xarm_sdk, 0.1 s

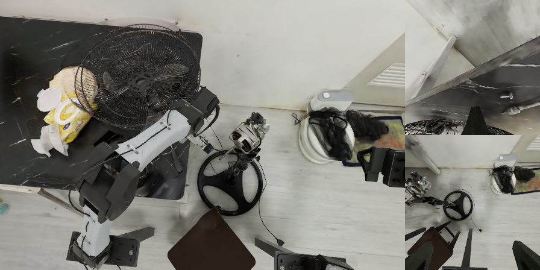R 277 -349 312, 47 3 -88, 3 -100 -2, 92. L 406 115 28, 26 22 -94, -78 62 -7, 2. Camera 134 23 820, 30 3 -95, 9 -100 0
right.set_servo_cartesian([277.1, -349.2, 312.0, -179.0, -27.9, 1.2])
right.set_gripper_position(850)
left.set_servo_cartesian([405.8, 114.9, 27.8, -175.6, 19.7, -127.0])
left.set_gripper_position(17)

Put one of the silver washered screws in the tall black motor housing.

right.set_servo_cartesian([277.1, -349.2, 312.1, -179.0, -27.9, 1.2])
left.set_servo_cartesian([406.1, 107.3, 31.7, -175.2, 20.1, -128.0])
left.set_gripper_position(0)
